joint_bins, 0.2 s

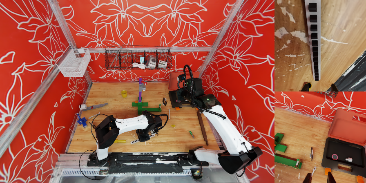R joints 20 72 82 -47 10 -4, 350 -212 321, 80 10 -59, 23 -96 16, 20. L joints -64 106 78 -75 -1 8, 124 48 66, -8 21 -97, -95 -30 1, 31. Camera -138 59 881, 65 1 -76, 0 -100 -1

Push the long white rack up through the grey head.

128 128 128 128 128 128 51 129 128 128 127 129 128 85
